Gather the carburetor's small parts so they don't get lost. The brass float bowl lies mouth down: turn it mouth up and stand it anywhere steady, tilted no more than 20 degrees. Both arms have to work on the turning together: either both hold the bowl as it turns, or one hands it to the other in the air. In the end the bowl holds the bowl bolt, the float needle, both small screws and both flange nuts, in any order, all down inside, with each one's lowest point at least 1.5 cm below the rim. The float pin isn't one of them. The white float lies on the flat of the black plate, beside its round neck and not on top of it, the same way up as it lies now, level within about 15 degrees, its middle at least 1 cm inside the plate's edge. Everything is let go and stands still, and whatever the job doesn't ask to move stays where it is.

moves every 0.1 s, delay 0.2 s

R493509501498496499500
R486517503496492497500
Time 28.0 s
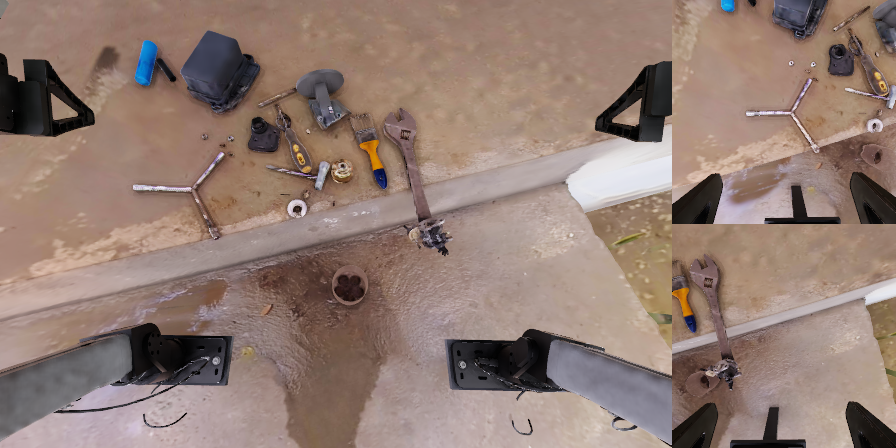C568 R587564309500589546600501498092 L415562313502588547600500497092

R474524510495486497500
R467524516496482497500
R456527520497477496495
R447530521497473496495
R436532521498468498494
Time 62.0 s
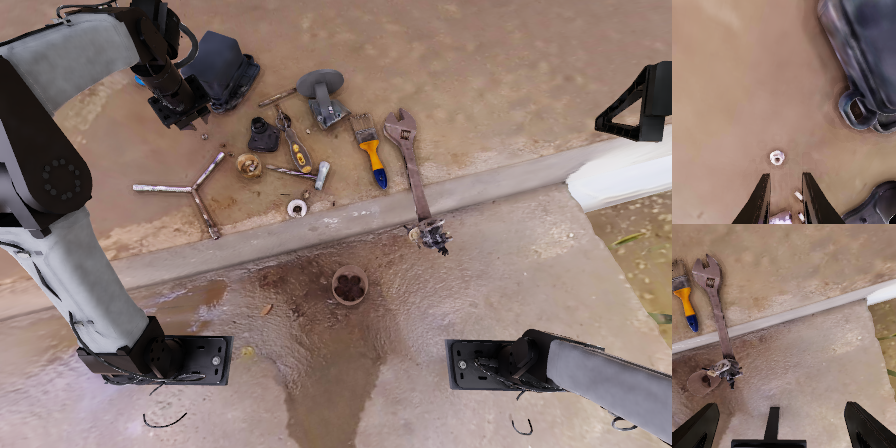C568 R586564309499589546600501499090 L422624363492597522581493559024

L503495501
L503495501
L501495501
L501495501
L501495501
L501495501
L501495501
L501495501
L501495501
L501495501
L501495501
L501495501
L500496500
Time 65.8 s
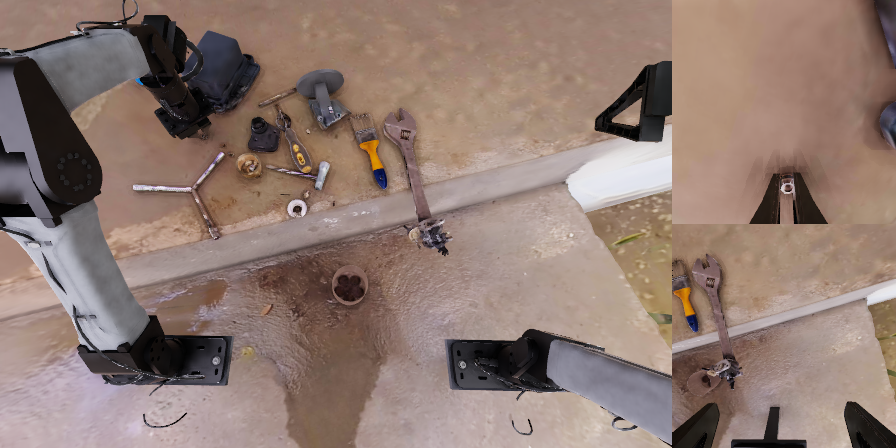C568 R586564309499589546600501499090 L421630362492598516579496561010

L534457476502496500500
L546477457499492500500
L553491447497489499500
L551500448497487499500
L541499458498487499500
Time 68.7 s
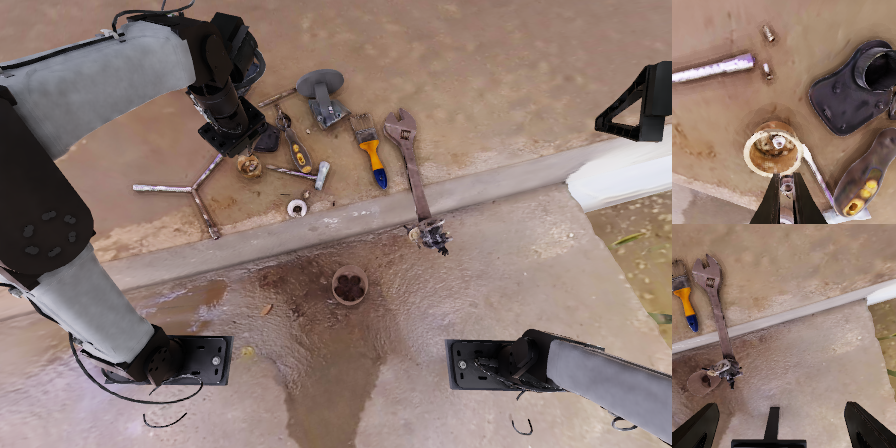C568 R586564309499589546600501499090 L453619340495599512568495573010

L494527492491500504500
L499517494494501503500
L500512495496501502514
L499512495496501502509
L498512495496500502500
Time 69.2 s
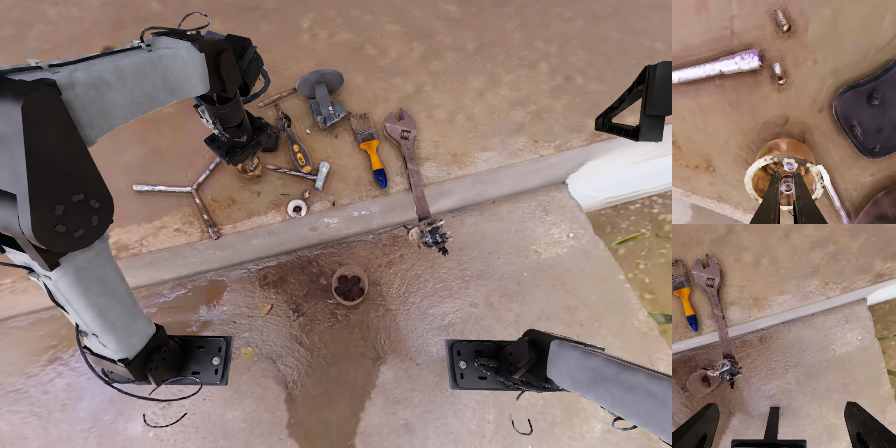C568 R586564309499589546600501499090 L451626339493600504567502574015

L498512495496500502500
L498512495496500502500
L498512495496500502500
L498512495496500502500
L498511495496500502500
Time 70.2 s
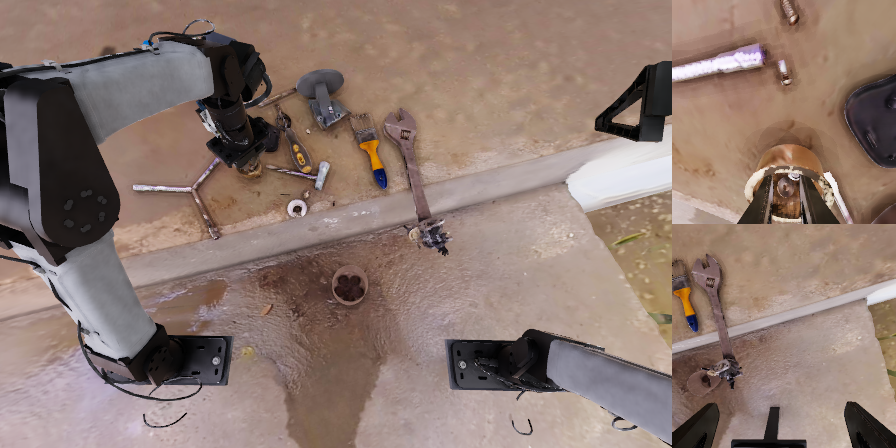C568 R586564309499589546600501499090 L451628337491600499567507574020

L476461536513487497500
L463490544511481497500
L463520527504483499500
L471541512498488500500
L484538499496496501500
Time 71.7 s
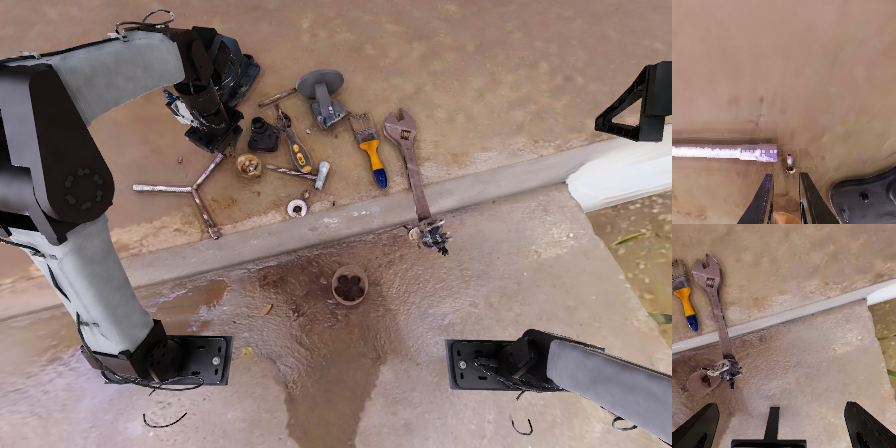C568 R586564309499589546600501499090 L438630349493600505551499586020

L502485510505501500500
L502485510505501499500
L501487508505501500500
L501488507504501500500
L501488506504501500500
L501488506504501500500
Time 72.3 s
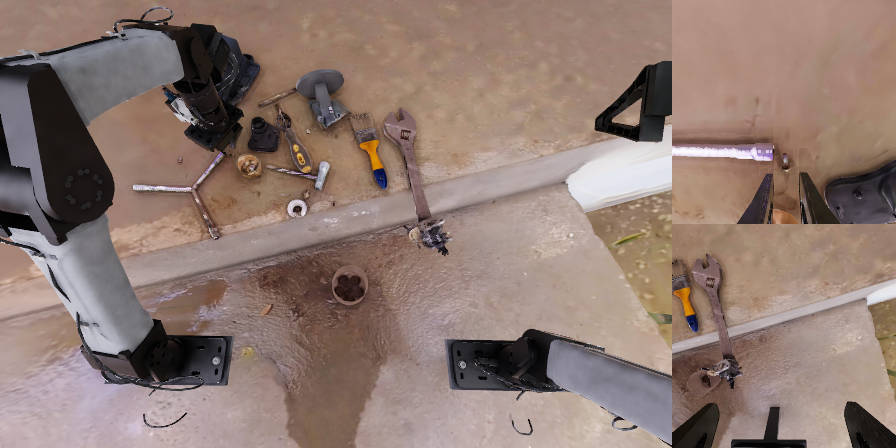C568 R586564309499589546600501499090 L438629349493600507551498586020

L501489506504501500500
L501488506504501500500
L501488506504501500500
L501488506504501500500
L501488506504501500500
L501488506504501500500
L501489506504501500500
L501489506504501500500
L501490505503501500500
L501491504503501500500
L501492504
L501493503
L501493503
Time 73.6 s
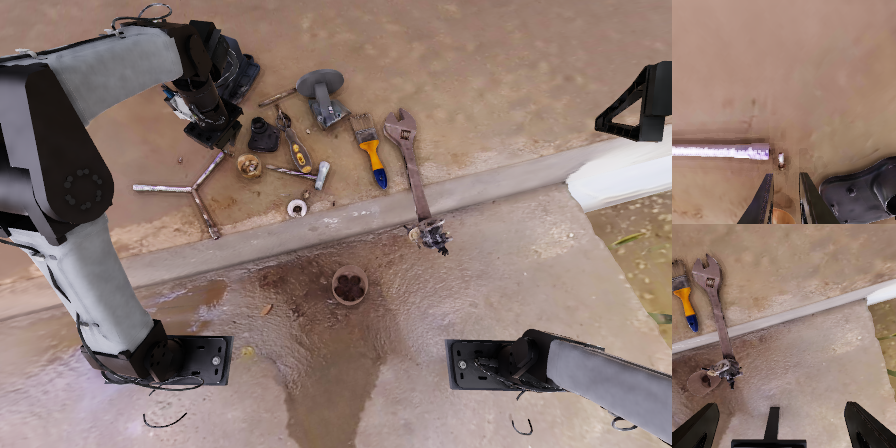C568 R586564309499589546600501499090 L438628350493599508551497586020

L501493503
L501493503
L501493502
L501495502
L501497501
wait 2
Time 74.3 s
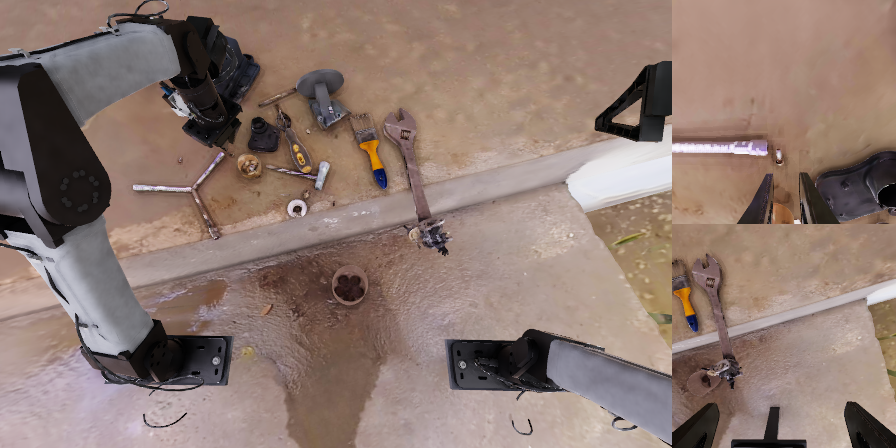C568 R586564309499589546600501499090 L439626351493599510551495586020

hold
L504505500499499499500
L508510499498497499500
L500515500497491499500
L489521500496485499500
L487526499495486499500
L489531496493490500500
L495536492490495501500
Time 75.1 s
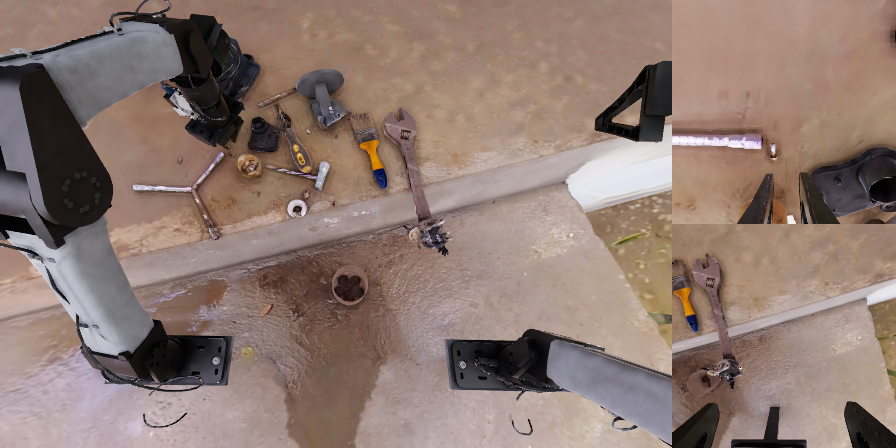C568 R586564309499589546600501499090 L439626352493599511546493589020

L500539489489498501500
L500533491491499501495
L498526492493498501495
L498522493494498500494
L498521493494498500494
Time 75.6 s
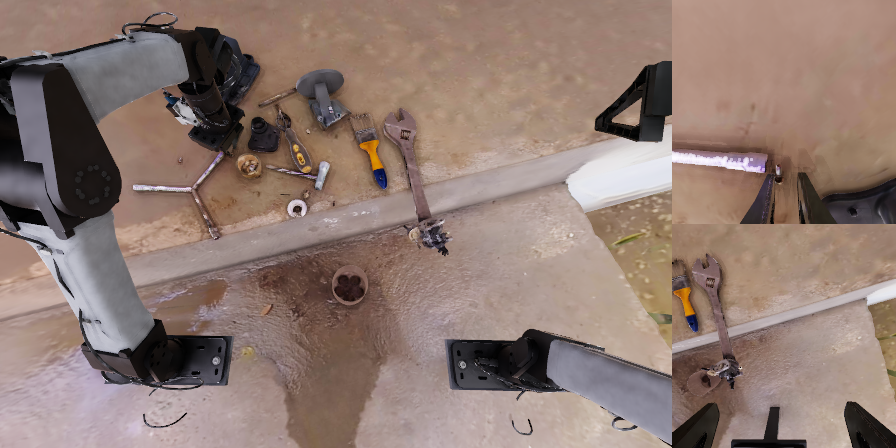C568 R586564309499589546600501499090 L438631351492600506544498590016

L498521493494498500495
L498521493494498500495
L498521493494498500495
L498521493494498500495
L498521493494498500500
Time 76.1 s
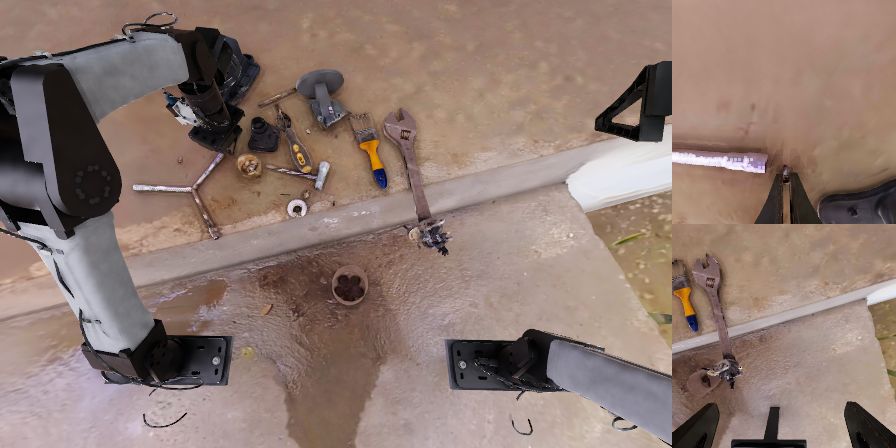C568 R586564309499589546600501499090 L438631351492600506544498590003

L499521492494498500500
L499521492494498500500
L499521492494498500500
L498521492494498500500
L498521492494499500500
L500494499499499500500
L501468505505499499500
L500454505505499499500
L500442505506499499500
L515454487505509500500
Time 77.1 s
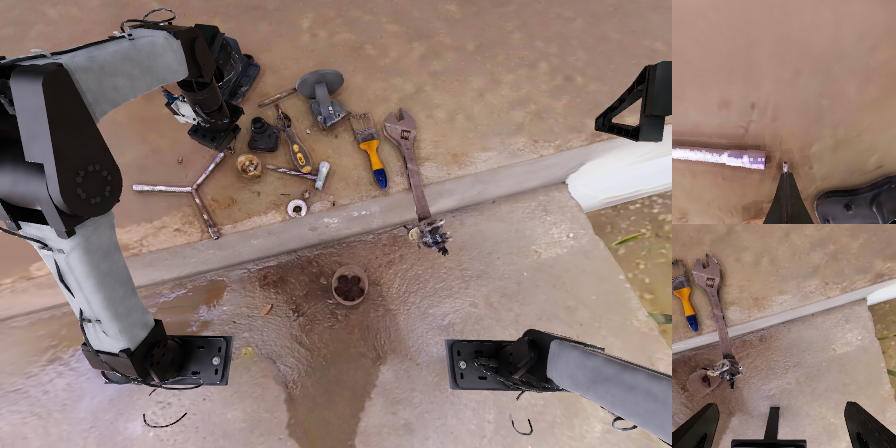C568 R586564309499589546600501499090 L438628351492600505543499590000

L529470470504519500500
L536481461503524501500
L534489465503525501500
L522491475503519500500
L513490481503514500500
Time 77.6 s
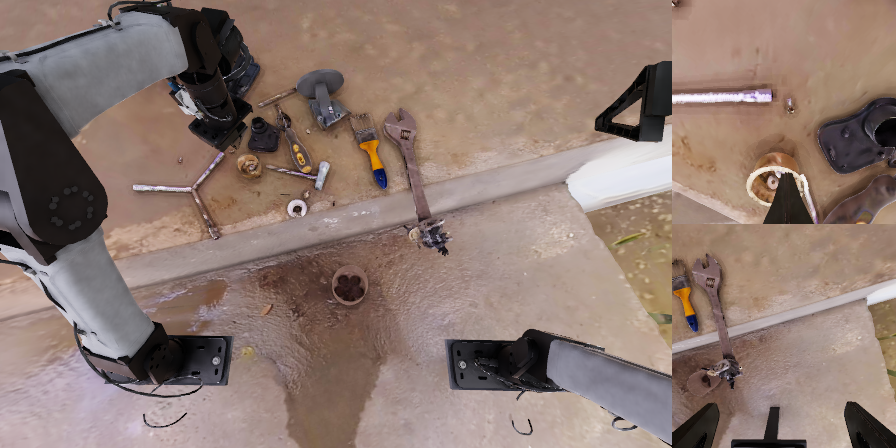C568 R586564309499589546600501499090 L447620344493599508557497582000

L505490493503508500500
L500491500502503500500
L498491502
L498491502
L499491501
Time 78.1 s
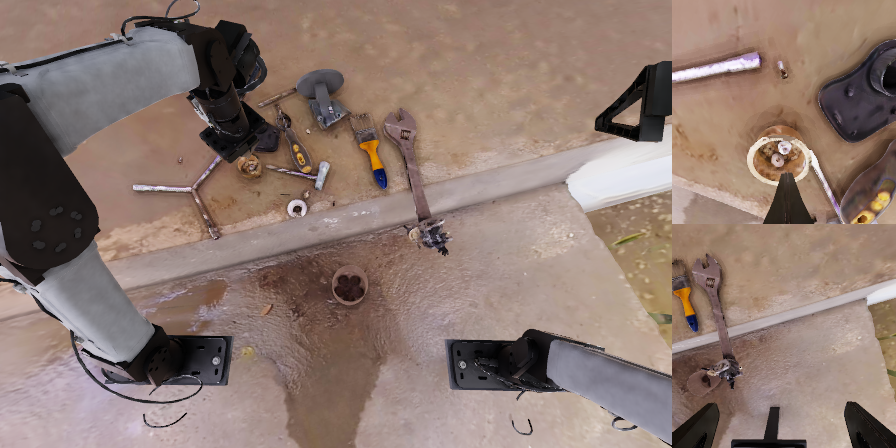C568 R586564309499589546600501499090 L452621339494599510567497574000

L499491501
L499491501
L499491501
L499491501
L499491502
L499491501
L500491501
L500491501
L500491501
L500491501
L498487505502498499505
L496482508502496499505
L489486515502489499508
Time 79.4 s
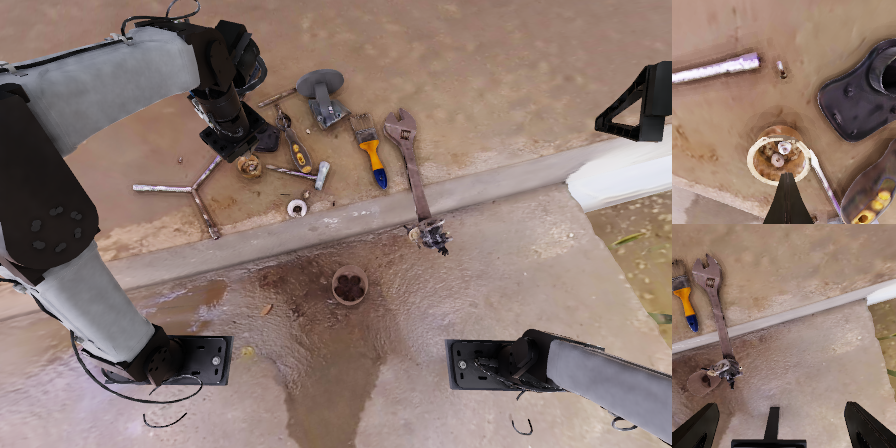C568 R586564309499589546600501499090 L452620340494599510567497574000

L481496520501482498508
L473506525500474498513
L469516527498469498509
L474529523497473498508
L479536520498477498500
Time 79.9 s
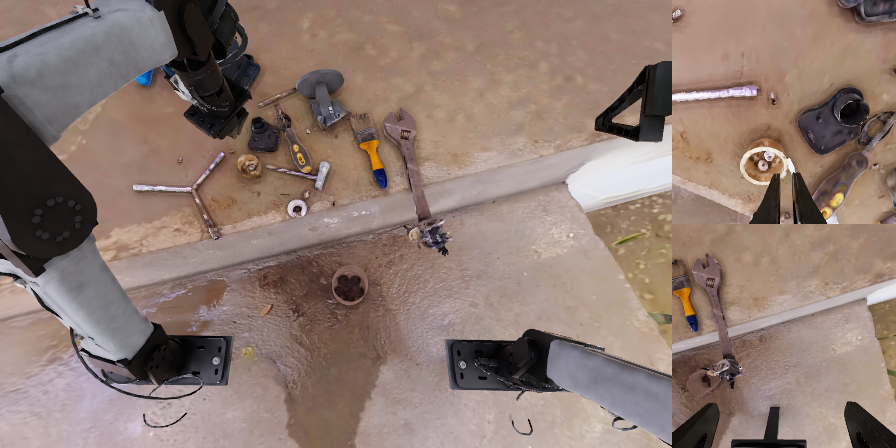C568 R586564309499589546600501499090 L445613349494599515551490585014

L486540507495486500500
L490541497493493501500
L496528495495496501500
L499519496496497500500
L499517495496497500500
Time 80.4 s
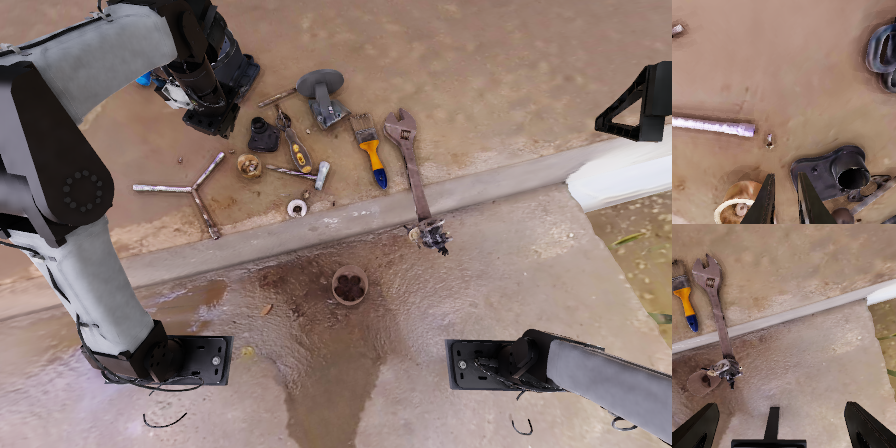C568 R586564309499589546600501499090 L440621354493599513537490592018

L499517495496497500500
L499517495496497500500
L498517495496497500500
L499517495496497500500
L499517495496498501500
L498517495496498501500
L498517495496498500500
L498517495496498500500
L499517495496498501500
L499517495496498501500
L498517495496498501500
L498517495496498501500
L502524494494500501500
L507530493492502502500
L497539492489499502500
L487545490487497502500
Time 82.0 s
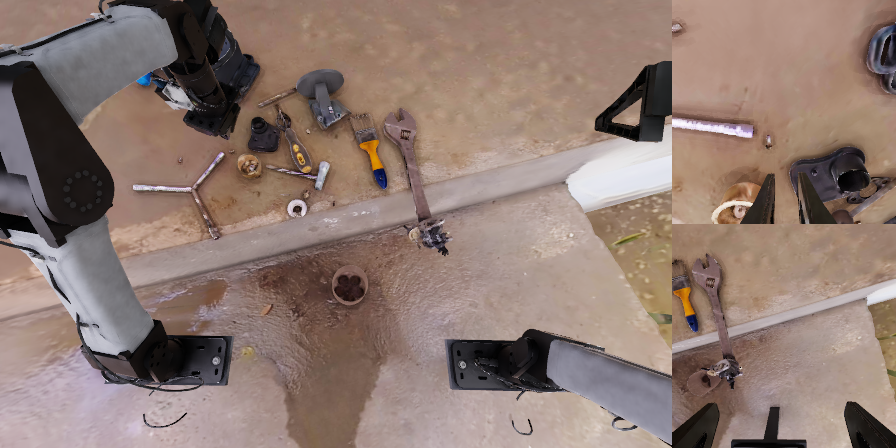C568 R586564309499589546600501499090 L440622354493599512536491593018

L487540491488497502500
L490533492490498502500
L497529493492499501500
L503527493493501501500
L503523494494501501500
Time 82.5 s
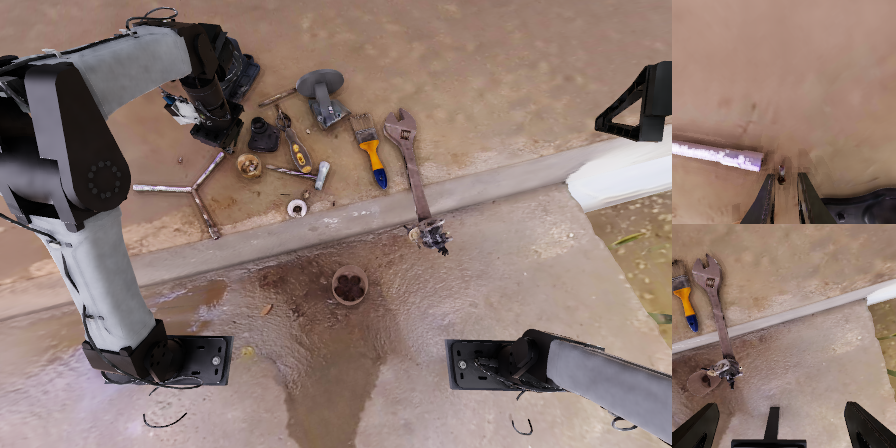C568 R586564309499589546600501499090 L438632352491600502535501594018

L501521494494500501500
L500521494494500501495
L501521494495500501495
L501521494494500501494
L500521492494500501495
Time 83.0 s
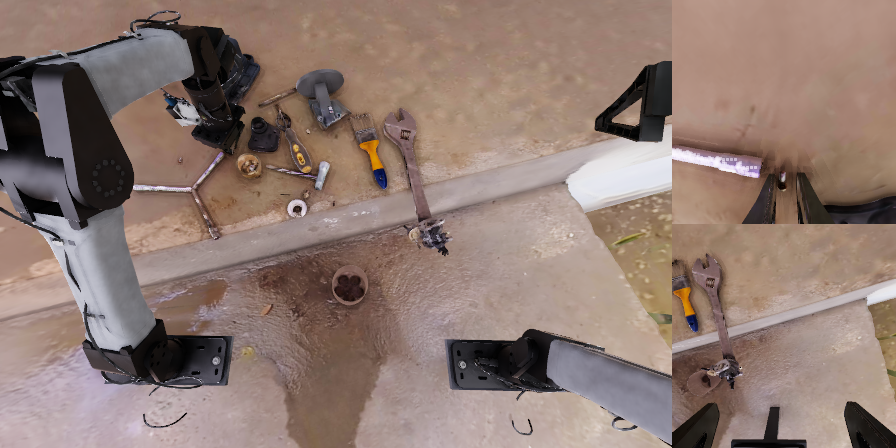C568 R586564309499589546600501499090 L438632352491600502535501594013

L500521493494500501495
L500521492494500501495
L500521492494500501495
L500521492494500501495
L500521492494500501495
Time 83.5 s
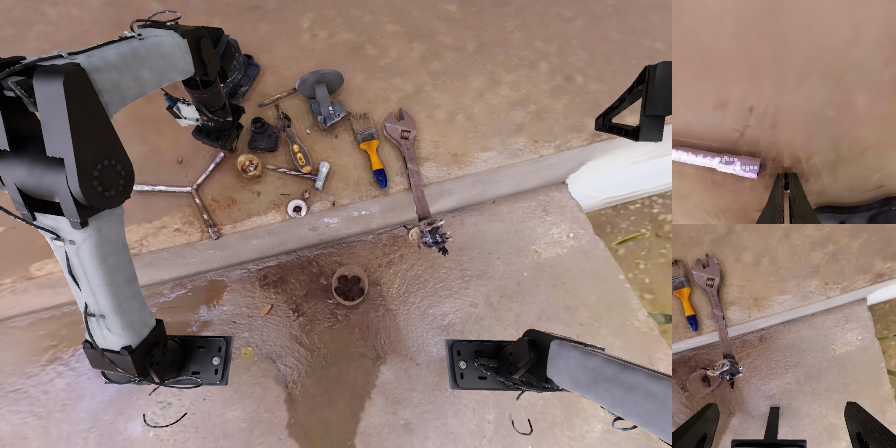C568 R586564309499589546600501499090 L438632352491600502535501594005

L500521492494500501495
L500521492494500501507
L500521492494500501500
L501492499500499500500
L503462507506498499500
L506447507507501499500
L510437508509504499500
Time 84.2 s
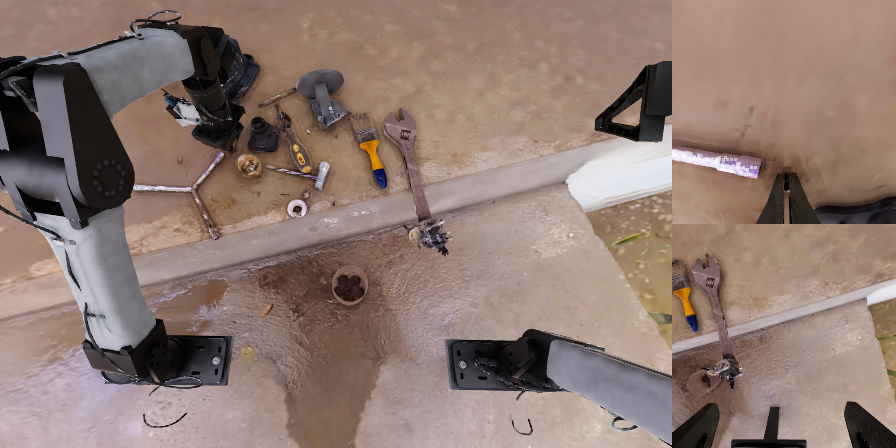C568 R586564309499589546600501499090 L438632352491600501535502594005

L517454489506516499500
L523471474505527500500
L527484465504535500500
L529491467504537499500
L523493474504534498500
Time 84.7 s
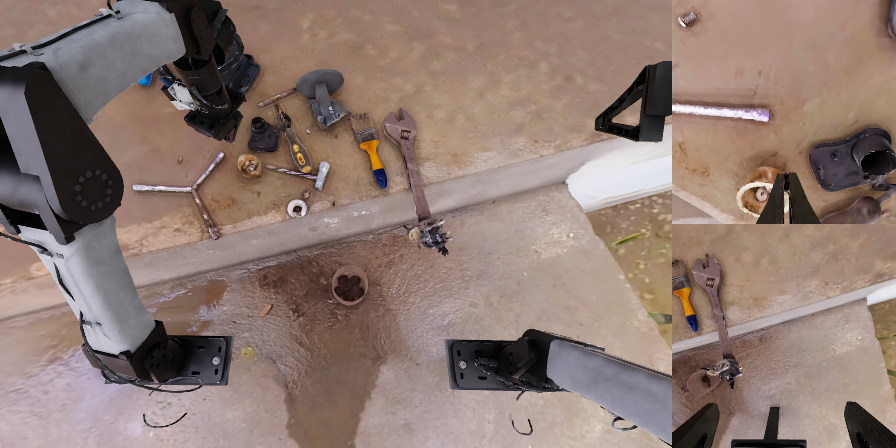C568 R586564309499589546600501499090 L444620348492600505550500587005

L519492478504530498500
L514490484504523498500
L512490487504517498500
L506492496503509498500
L500493503503503499500
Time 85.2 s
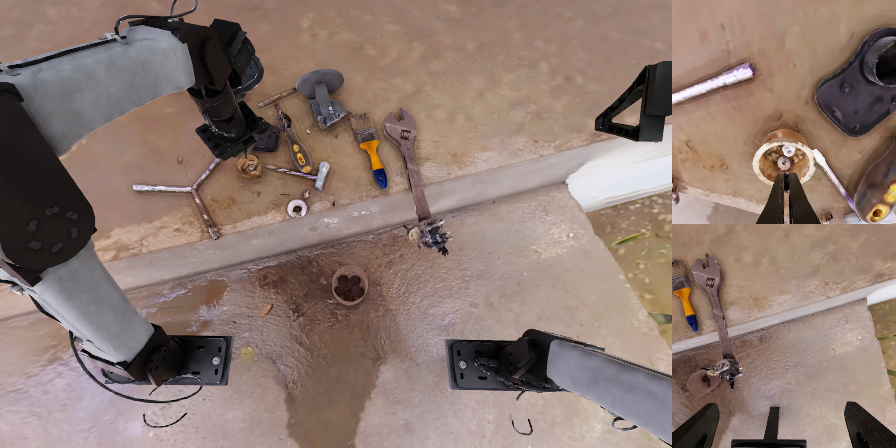C568 R586564309499589546600501499090 L451620339494599510578498563005

L499493504503501499500
L499493504503500499500
L500493503503500499500
L500493503503500499500
L500493503503500499500
L500493503503500499500
L500493503503500499500
L500493503
L500493502
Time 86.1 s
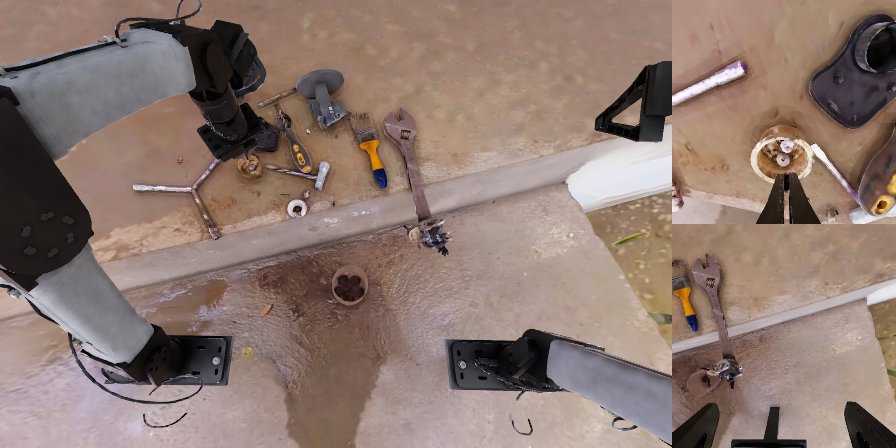C568 R586564309499589546600501499090 L452620339495599512581497559005

L500493501
L500493501
L500493502
L500493501
L500493501
L500493501
L500493502
L500493501
L504490500502501499500
L508487498503502498500
L497507497497499500500
L485529495490496503500
L486534494488497503500
L489536493488497503500
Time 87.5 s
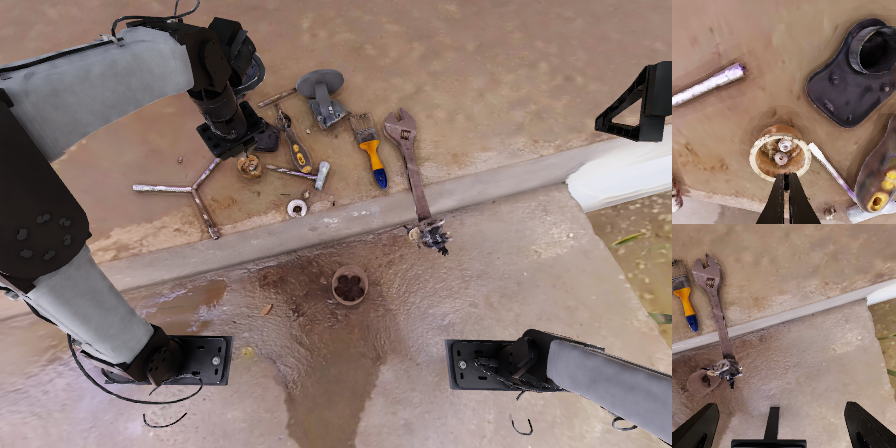C568 R586564309499589546600501499090 L452620339495599512581497559005

L498523494492500502500
L504512495496501501500
L503509496496501501514
L502509495496501501509
L502509496496501501500
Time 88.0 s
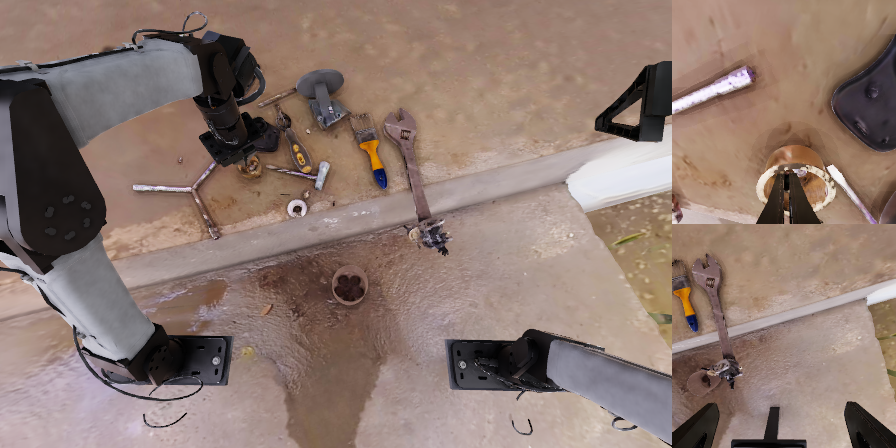C568 R586564309499589546600501499090 L449627339493600505580503560010

L502509496496501500500
L502509496497500500500
L502509496497500500500
L501509495496500501500
L501509495496500501500
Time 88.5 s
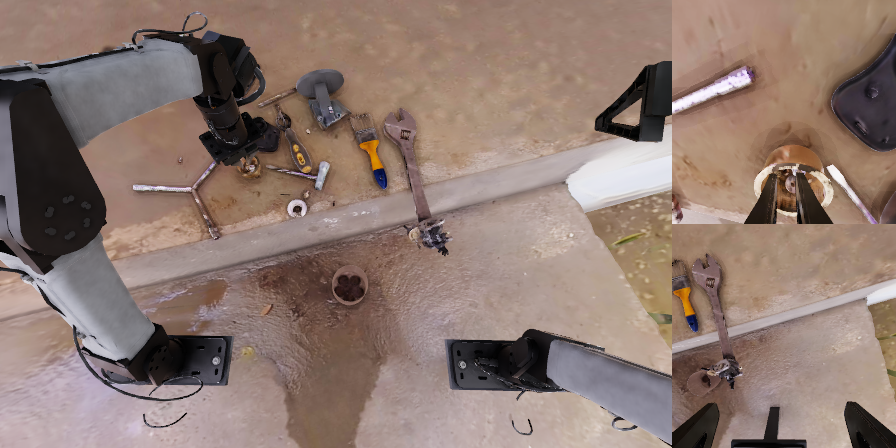C568 R586564309499589546600501499090 L449627339493600505580503560015

L502509495496500501500
L503487501501501500500
L504465506505502499500
L495454509507505499500
L486449510508507499500
L466471504505516500500
L448496498502523501500
L434509498501531503500
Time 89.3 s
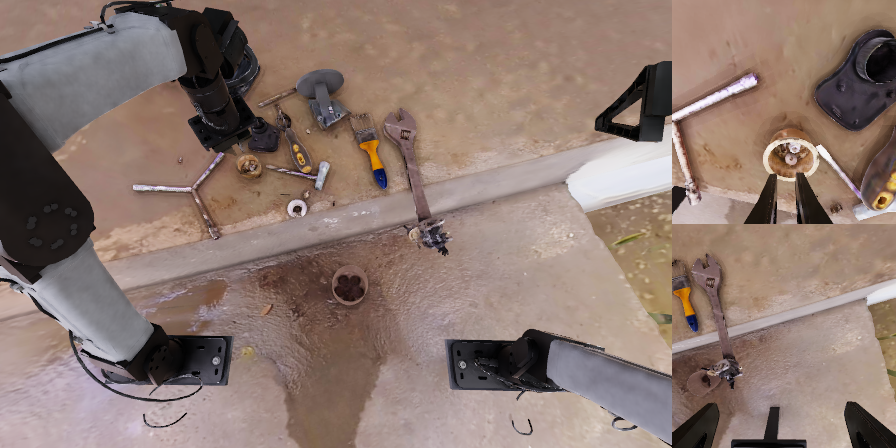C568 R586564309499589546600501499090 L446614341494599511584499555015

L432512499501537503500
L440520502500539501500
L447528501498539500500
L466535498497532499504
L480541496497525498500
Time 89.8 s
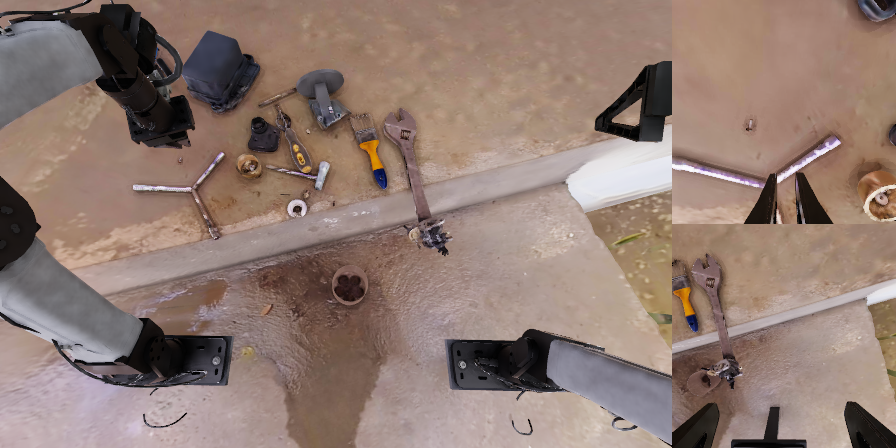C568 R586564309499589546600501499090 L415618345494598519597501524015

L494542492494516496500
L502538489493510496500
L504518497497505497500
L504502503501503499500
L504500503
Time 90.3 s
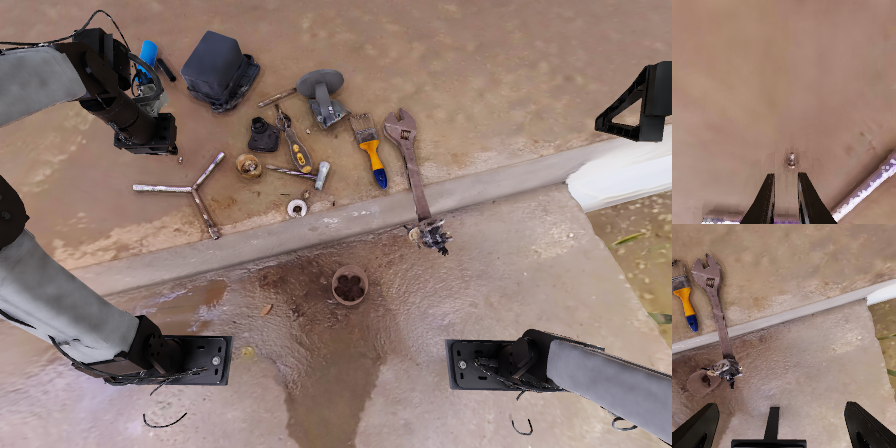C568 R586564309499589546600501499090 L409626346497598520600502505018

L504501502
L503501502
L503501501
L503501501
L503501501
L503501501
L503501501
L503501501
L503501501
L503501501
L502501501
L502501500
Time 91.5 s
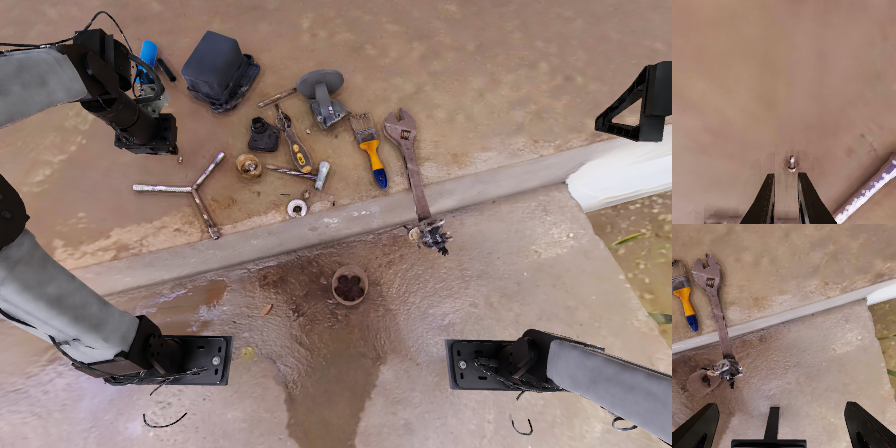C568 R586564309499589546600501499090 L409626346497598521600502504018

hold
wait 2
L497507499498499499500
L493512498497498499500
L502517499496500499500
L511522500495503499500
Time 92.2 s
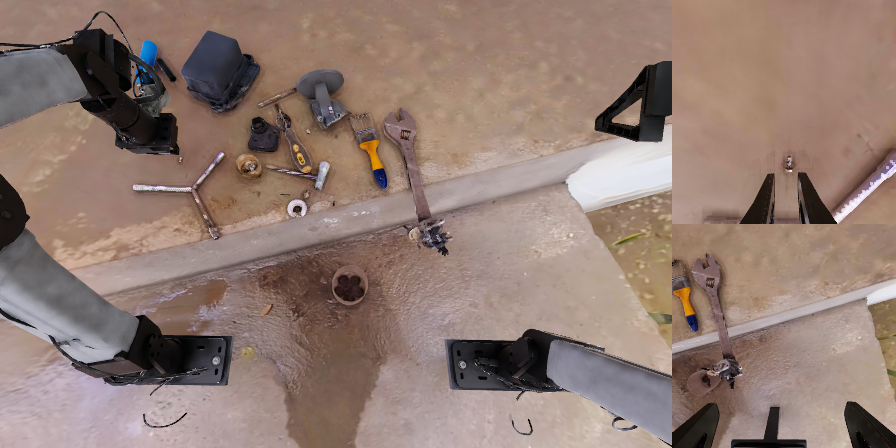C568 R586564309499589546600501499090 L409626347498598521600501504018

L511523499494503499500
L509521497494502499500
L502521495494500499500
L497522494493499499500
L497518495494499499495
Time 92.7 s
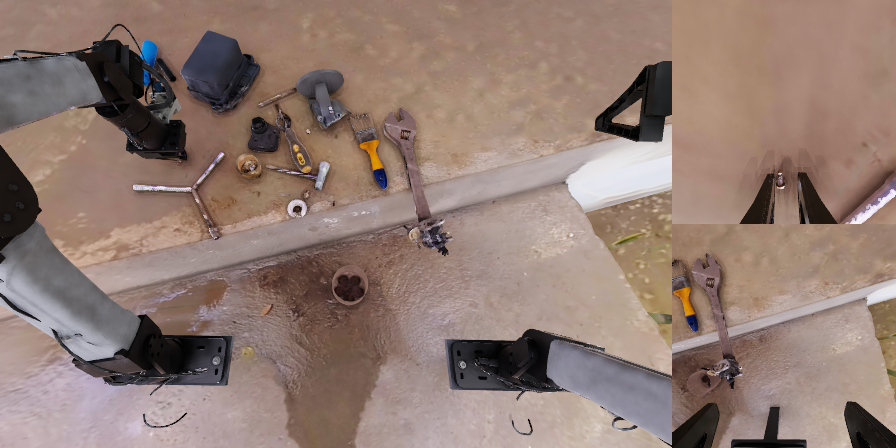C568 R586564309499589546600501499090 L411632346499599516600500502018

L499516495495499499495
L499516495495499499494
L500516494495499499495
L500516494495499499495
L500516494495499499495
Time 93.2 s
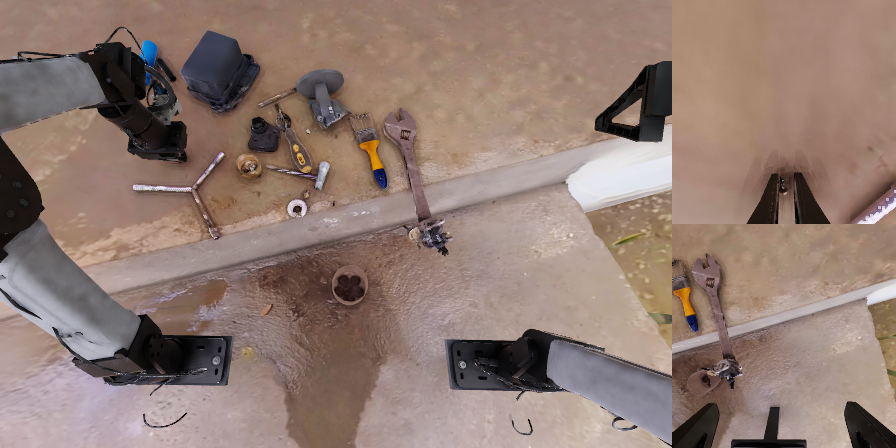C568 R586564309499589546600501499090 L411632346499599516600501502010

L500516494495500499495
L501516494495500499495
L501516494495500499500
L501516494495500499500
L501516494495500499507
L501516494495500499500
L499490501501499500500
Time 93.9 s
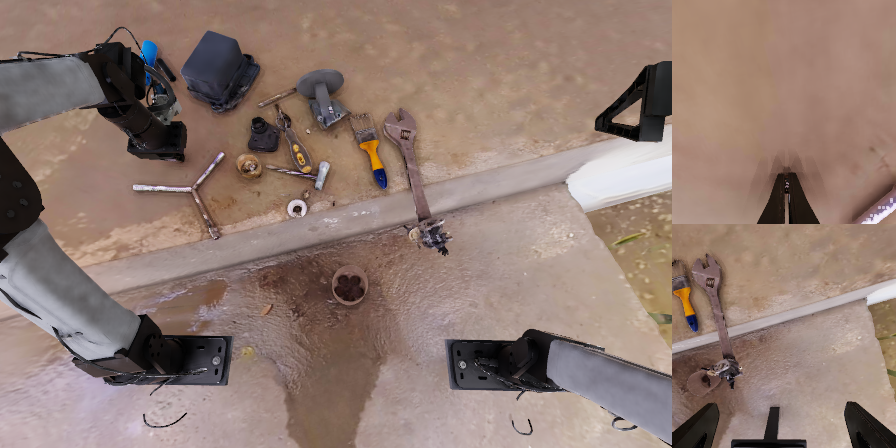C568 R586564309499589546600501499090 L411632346499599516600501502004

L498464508506499501500
L504451507506499500500
L509440509508499500500
L525451496505498501500
L541468484501498501500
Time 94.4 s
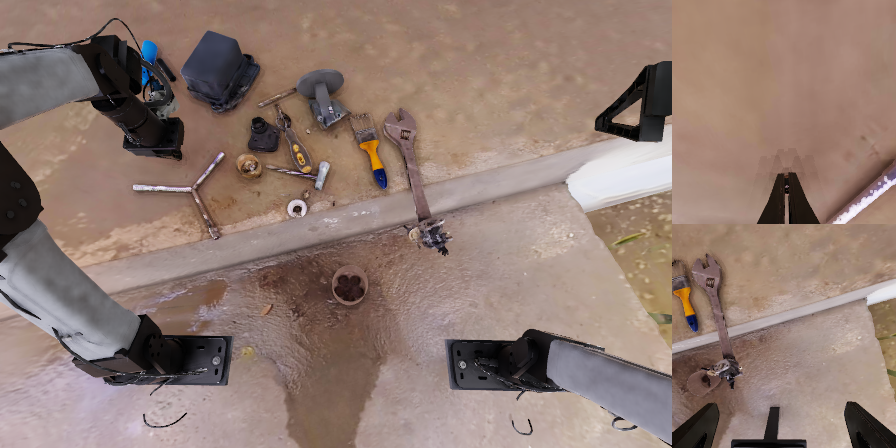C568 R586564309499589546600501499090 L411628346499599514600501502004

L558483482501498501500
L563492482503497501500
L559496483503495501500
L553494486504494501500
L540492490504493501500
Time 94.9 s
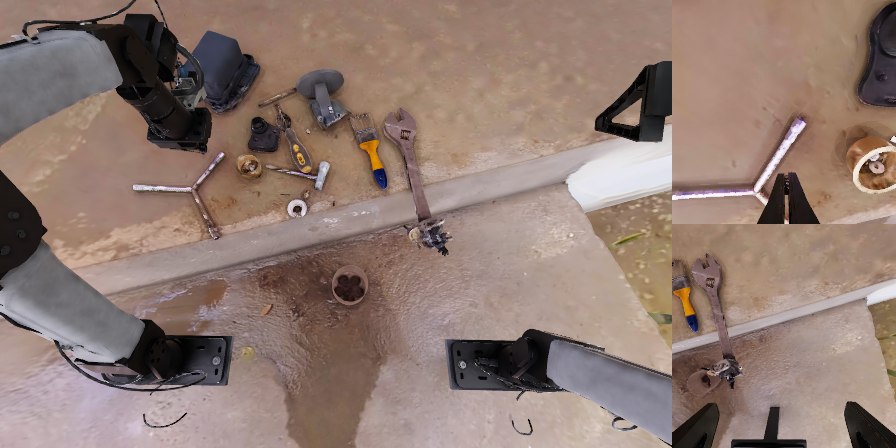C568 R586564309499589546600501499090 L436620342502599517600499497004

L532492491504493501500
L521498497503493502500
L515503501501494502500
L505499502501495501500
L499494503502496500500
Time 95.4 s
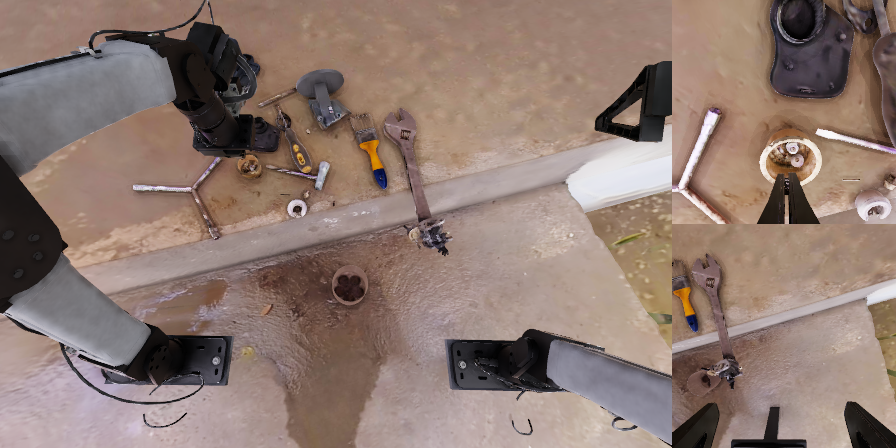C568 R586564309499589546600501499090 L451620339502598519600498499004

L497492504502497501500
L498493504502498501500
L498492504503498501500
L498492504503498501500
L497493504502497501500
L497493504502497501500
L498492504503498501500
L498492504503498501500
L498492504502498501500
L497493504502498501500
L497492504503498501500
L498492504503498501500
L498493504502498501500
L503491502503500500500
L508489500504502499500
L496507502499499500500
L483525503494495502500
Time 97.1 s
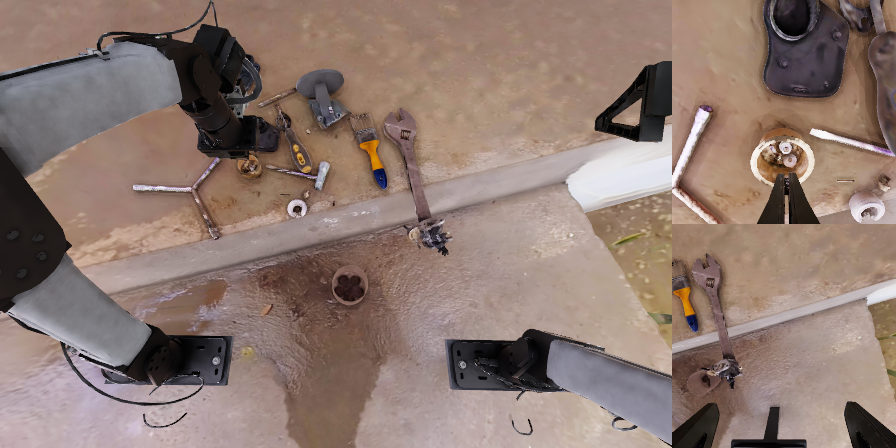C568 R586564309499589546600501499090 L452620339502598518600498500004

L483529501493495503500
L486527499492496503500
L496513497496499502500
L501504497498501502500
L501501497499501501514
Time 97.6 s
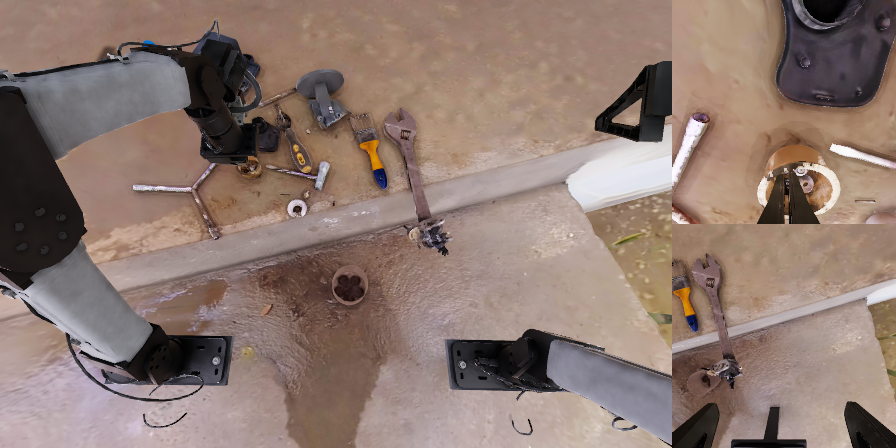C568 R586564309499589546600501499090 L449628339500599512600499503004

L500501498499500501509
L500501498
L499501498
L499501498
L500501498
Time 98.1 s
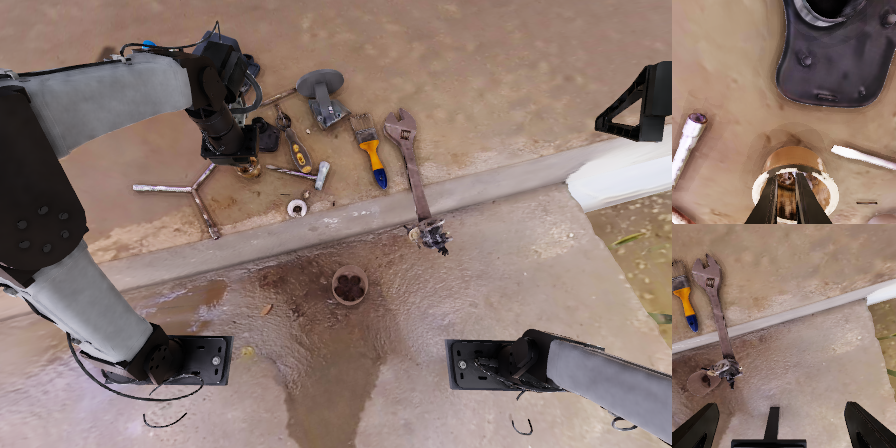C568 R586564309499589546600501499090 L449628339500599512600499503014

L500501498
L499501498
L499501498
L501477504504501500500
L503453509509503499500
L512443504511502499506
L521439498513501500506
L535468474510500500519
L543499454506498500517
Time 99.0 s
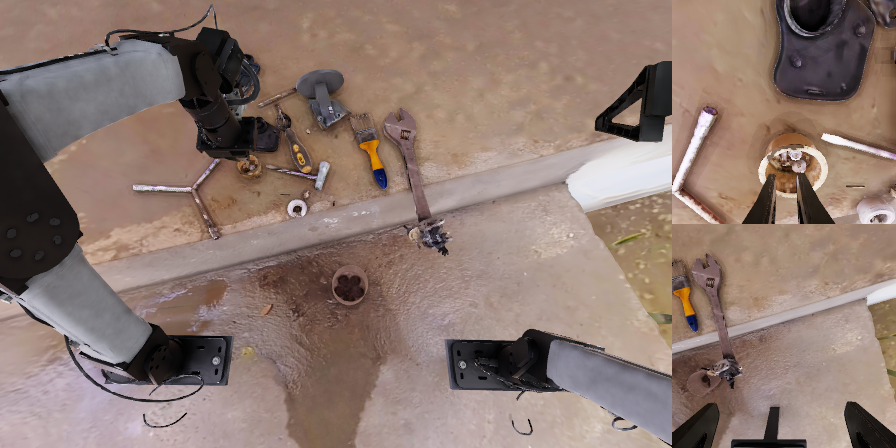C568 R586564309499589546600501499090 L452618339502599516600498499019

L544515445504496501523
L542516448504494501515
L533511464507492500514
L524509473508491499508
L509519482504491502505
